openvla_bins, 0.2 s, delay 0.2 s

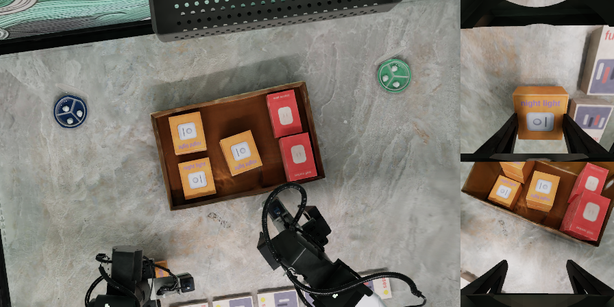R 106 141 1154, -29 -39 87, 82 -58 2, 90. L -172 272 1224, 14 0 99, 15 99 -2, 62. Camera 1273, 0 -4 -100

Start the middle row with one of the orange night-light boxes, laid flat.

127 128 127 129 127 128 250 128 129 129 129 128 128 137
